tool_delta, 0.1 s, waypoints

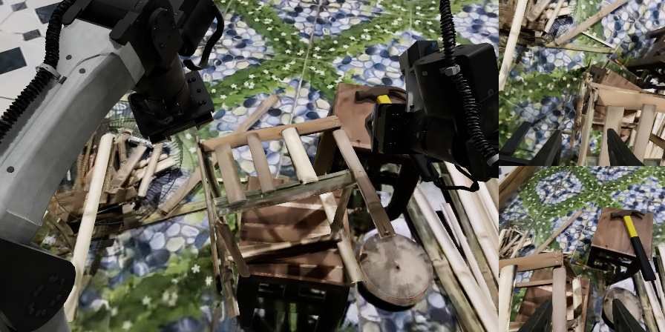R 214 429 400, -13 64 76, 99 9 10, 57. L -106 432 391, 0 95 31, 91 -13 39, 44. Camera 961, 0 80 59, 100 0 0

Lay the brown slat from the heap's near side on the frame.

R508501498500504500501 L504494480495504498501
